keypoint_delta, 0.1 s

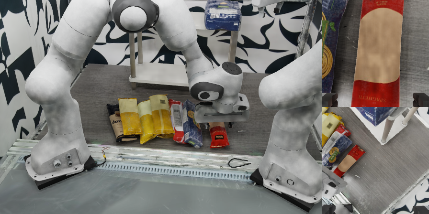R 399 372 1224, -2 100 -1, 77 2 64, 78. L 225 763 1055, -3 98 21, 100 1 7, 78. Camera 826, 0 54 84, 100 0 0

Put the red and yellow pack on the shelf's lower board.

R500500500 L500501501500499501500499501
